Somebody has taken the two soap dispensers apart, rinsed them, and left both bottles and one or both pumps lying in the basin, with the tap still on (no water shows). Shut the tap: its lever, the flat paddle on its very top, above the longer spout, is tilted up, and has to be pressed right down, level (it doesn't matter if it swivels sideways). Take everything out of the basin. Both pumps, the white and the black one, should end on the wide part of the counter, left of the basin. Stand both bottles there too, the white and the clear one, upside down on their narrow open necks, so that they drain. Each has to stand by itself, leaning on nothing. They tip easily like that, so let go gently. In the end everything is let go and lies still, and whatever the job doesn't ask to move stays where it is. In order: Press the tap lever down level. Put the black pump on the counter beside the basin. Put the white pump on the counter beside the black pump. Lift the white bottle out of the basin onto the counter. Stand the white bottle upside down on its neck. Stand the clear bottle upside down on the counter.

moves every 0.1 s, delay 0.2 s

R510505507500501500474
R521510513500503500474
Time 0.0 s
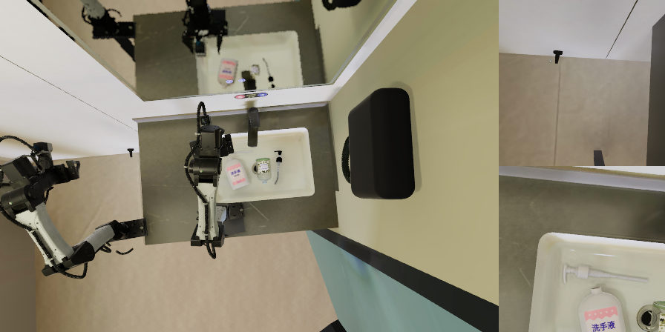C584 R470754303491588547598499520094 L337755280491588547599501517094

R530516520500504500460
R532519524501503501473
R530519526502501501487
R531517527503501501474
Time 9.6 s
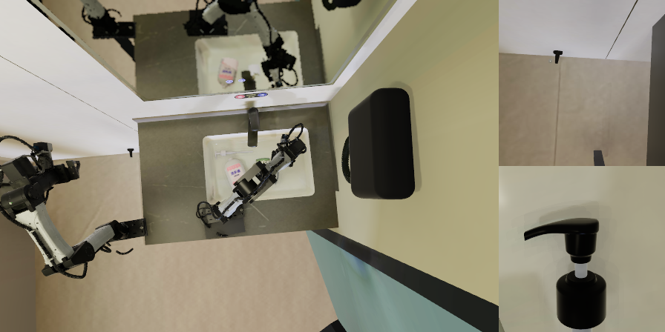C584 R542847298501600509599500490044 L337755280491588547599501517094

R492524497
R492521497
R492518497
R491514497
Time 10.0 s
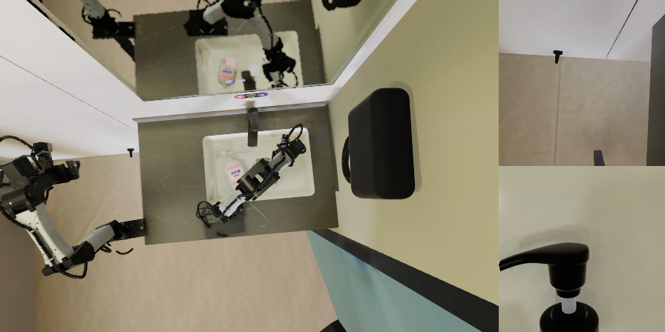C584 R543853299502599510599499490044 L337755280491588547599501517094

R490513496
R490513496
R489514495498499503500
R489515494498499503500
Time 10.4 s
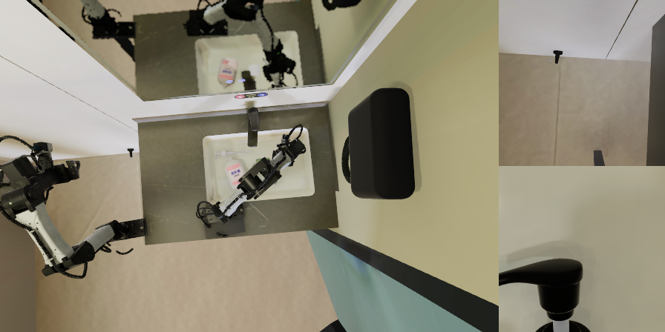C584 R544856299503599511599498489044 L337755280491588547599501517094

R490514495498499502500
R490511496
R491508496
R491506495
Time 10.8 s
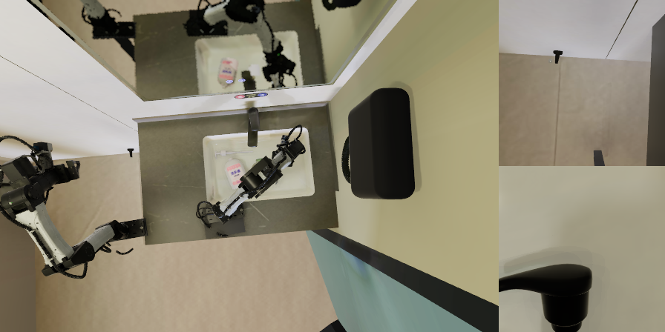C584 R543858299502599510599499490044 L337755280491588547599501517094

R490506494
R490506494
R489506494498499503500
R491506495
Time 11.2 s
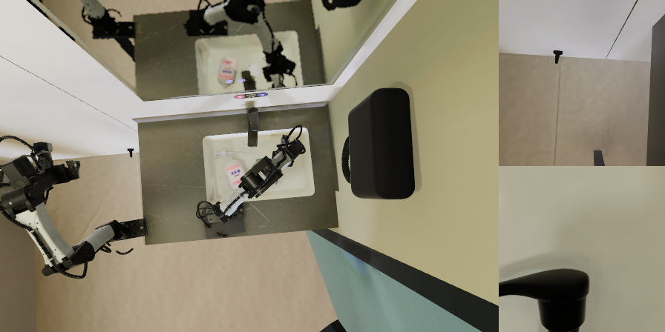C584 R544859299503599510599498490044 L337755280491588547599501517094

R493504497
R494503498
R495501499
R497500500
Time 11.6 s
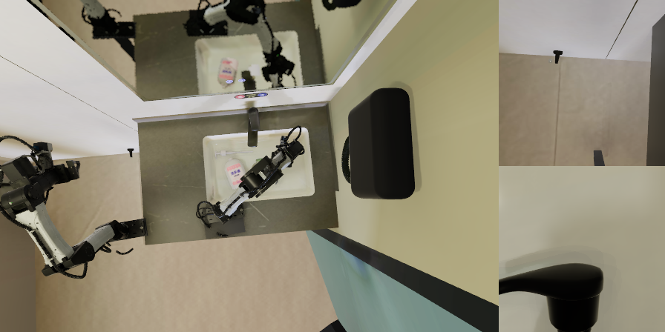C584 R542860298501600509599500490044 L337755280491588547599501517094

R498499501
hold
R500499500500500500494
R500499500500500500494
R500499500500501500488
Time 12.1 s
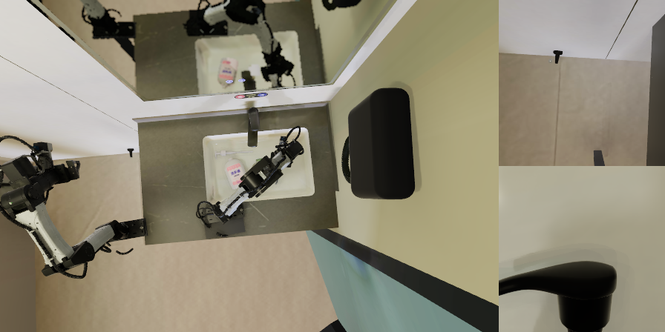C584 R542860298501600509600500490043 L337755280491588547599501517094

R500499500500501500488
R500499500500500500488
R500499500500500500488
R500499500500501500494
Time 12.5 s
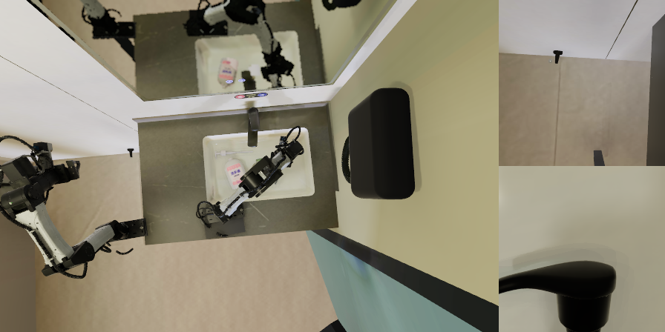C584 R542860298501600509600500490030 L337755280491588547599501517094

R500499500500500500494
R500489500500501500494
R500478499500501500504
R500461499
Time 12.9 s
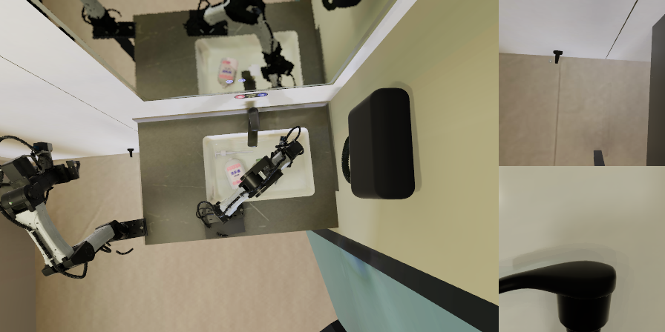C584 R542860298501600509600500490030 L337755280491588547599501517094

R501445501
R504440504502500498500
R506445505503500497500
R506462505
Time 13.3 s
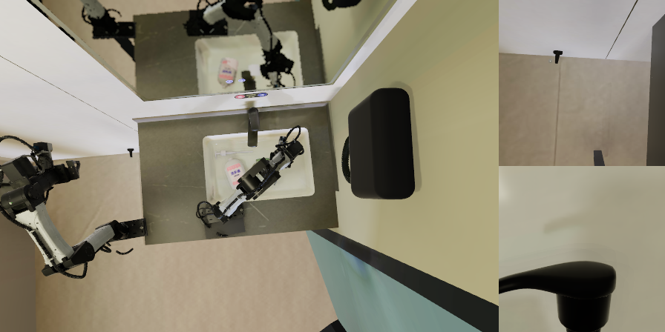C584 R540853296499600507600502490030 L337755280491588547599501517094

R504475503
R505482504
R507483506502501498500
R509483507503501497500
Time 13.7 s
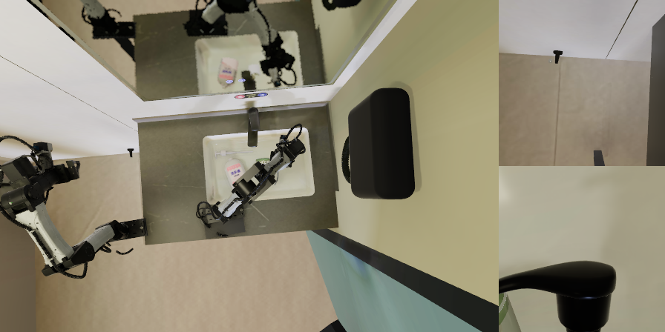C584 R540846296499600507600502490030 L337755280491588547599501517094

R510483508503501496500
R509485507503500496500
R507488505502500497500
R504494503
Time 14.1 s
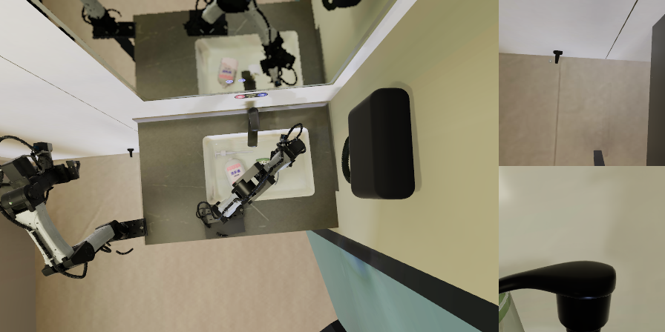C584 R540844297499600507600502490030 L337755280491588547599501517094

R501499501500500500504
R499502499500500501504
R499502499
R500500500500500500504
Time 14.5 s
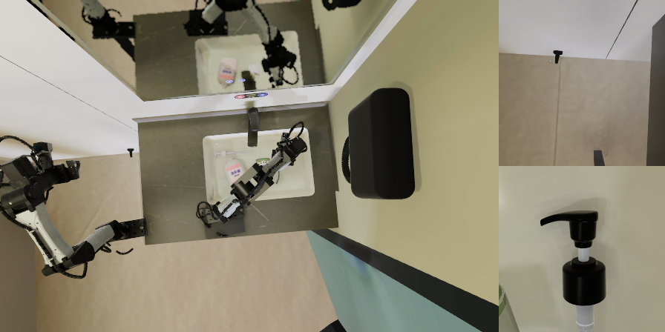C584 R542841298501600509600500490021 L337755280491588547599501517094

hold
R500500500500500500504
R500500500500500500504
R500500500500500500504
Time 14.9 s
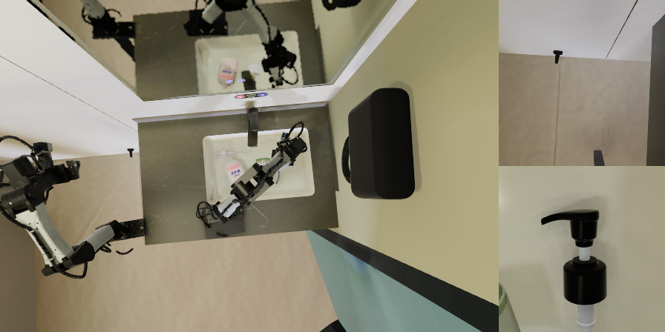C584 R542841298501600509600500490013 L337755280491588547599501517094

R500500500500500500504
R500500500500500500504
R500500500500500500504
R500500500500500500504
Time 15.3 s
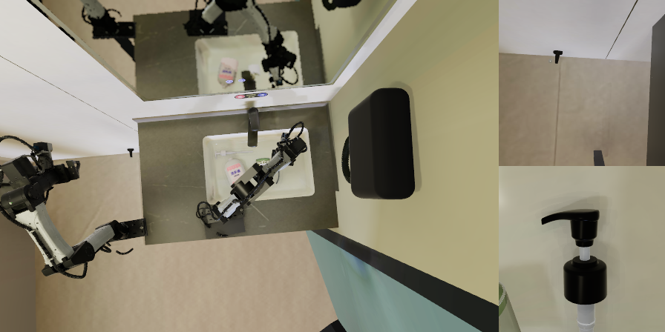C584 R542841298501600509600500490004 L337755280491588547599501517094

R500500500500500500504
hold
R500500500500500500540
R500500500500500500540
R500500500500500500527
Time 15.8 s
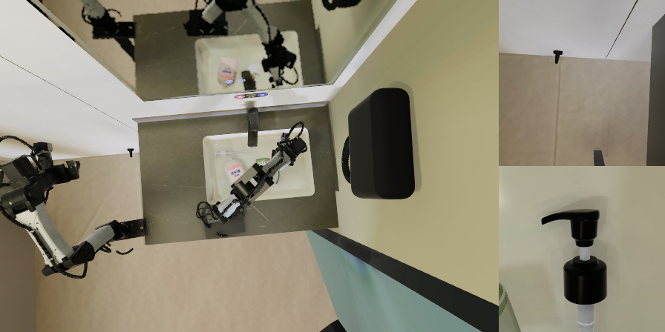C584 R542841298501600509600500490008 L337755280491588547599501517094

R500500500500500500505
hold
hold
hold
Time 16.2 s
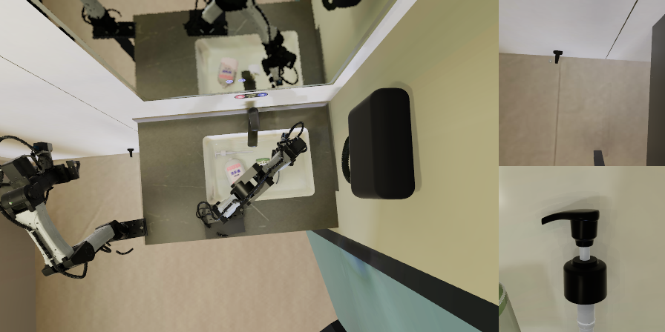C584 R542841298501600509600500490044 L337755280491588547599501517094

hold
R501512501
R501524501500498500500
R501532501
R500540501
R498543499
R496541498
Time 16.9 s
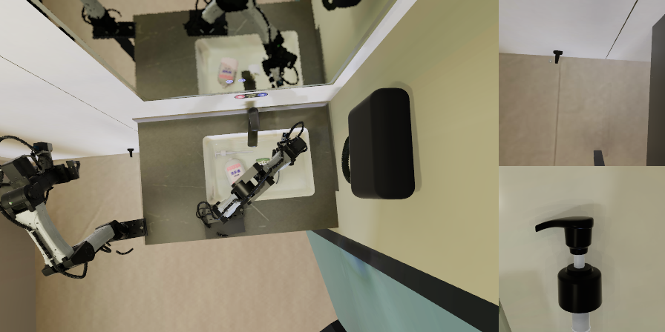C584 R543843299502599510600499490044 L337755280491588547599501517094

R495532497
R495530497
R494529497
R493531496498498502500
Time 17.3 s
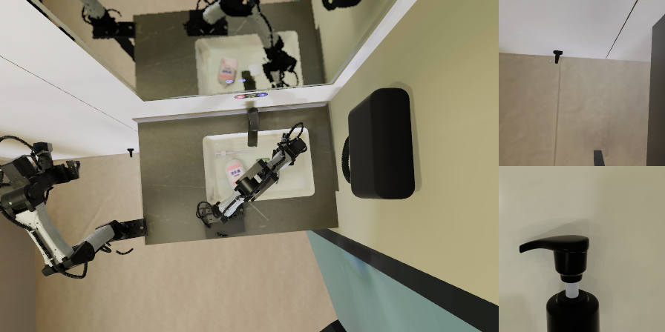C584 R543849300502599510600499490044 L337755280491588547599501517094

R492529495498498502500
R492528495498498502500
R492528495498498502500
R491527495498499502500
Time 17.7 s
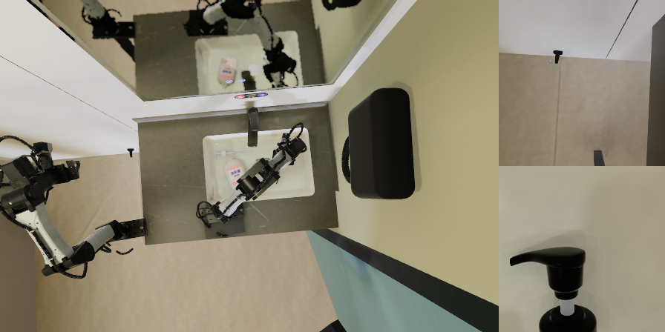C584 R544852300503599511600498490044 L337755280491588547599501517094

R491527494498499503500
R491527494498499503500
R491526494498499503500
R491524494498499502500
